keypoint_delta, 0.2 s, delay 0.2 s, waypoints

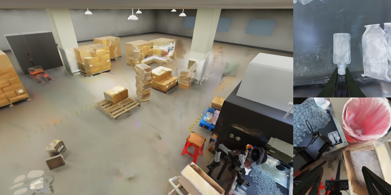R 1125 1768 973, 19 88 -43, -91 -1 -42, 92. L 1299 2053 963, 24 93 -27, -76 0 -65, 17. Camera 2077, 0 54 84, 100 0 0

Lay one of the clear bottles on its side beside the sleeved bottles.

L500502501483501487517499517
